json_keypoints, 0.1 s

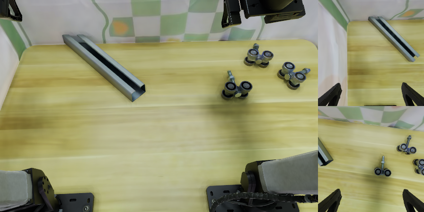R 302 -212 267, 45 7 -89, 13 -99 -1, 93. L 280 275 303, 47 0 -88, -2 -100 -1, 93. Camera -87 -3 554, 54 -4 -84, -5 -100 2
{"right": {"points": [247.9, -219.7, 373.6, 294.3, -155.6, 267.1, 309.0, -267.8, 266.1]}, "left": {"points": [224.0, 274.8, 408.6, 279.5, 218.0, 302.4, 281.4, 331.2, 303.2]}}

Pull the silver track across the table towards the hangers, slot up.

{"right": {"points": [255.3, -198.5, 365.6, 305.6, -133.0, 261.8, 321.9, -245.0, 260.7]}}
